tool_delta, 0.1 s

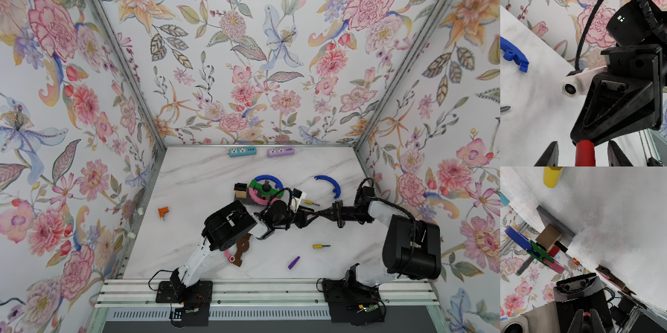R 298 801 402, -81 52 27, 10 59 -80, 5. L 269 798 400, 98 9 20, 21 -63 -75, 36. Camera 892, 0 77 63, 100 0 0

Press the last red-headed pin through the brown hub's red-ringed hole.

R500500500500500500495 L497501500499499500499
